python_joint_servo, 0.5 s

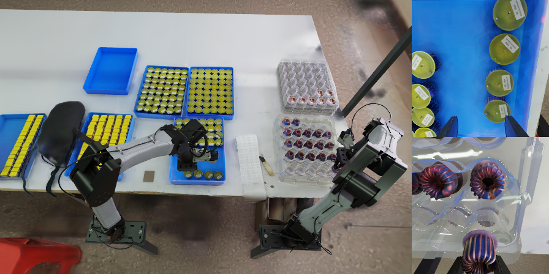R joints -41 107 81 -69 -2 -38, 247 -516 61, -4 9 -99, -6 -99 -9, 29. L joints -45 101 71 -49 5 43, 245 50 51, 7 -19 -98, -100 -4 -7, 46. Camera -136 -14 913, 51 1 -86, 3 -100 0
right.servo_j([-0.714, 1.867, 1.413, -1.212, -0.040, -0.658])
right.gripper.move(0.029)
left.servo_j([-0.777, 1.765, 1.234, -0.851, 0.084, 0.749])
left.gripper.move(0.046)

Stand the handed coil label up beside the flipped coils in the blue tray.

right.servo_j([-0.704, 1.689, 1.303, -1.241, -0.361, -0.514])
right.gripper.move(0.018)
left.servo_j([-0.682, 1.716, 1.181, -0.703, 0.400, 0.823])
